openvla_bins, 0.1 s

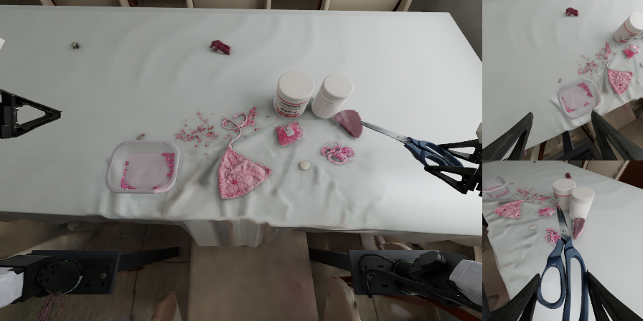R 438 -4 437, -61 -28 74, 67 -69 28, 62. L -365 -93 346, 29 -18 94, 92 34 -22, 82. Camera 554, -1 -37 -93

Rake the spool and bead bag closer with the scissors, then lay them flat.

122 127 127 126 126 126 58 131 129 129 127 130 130 226
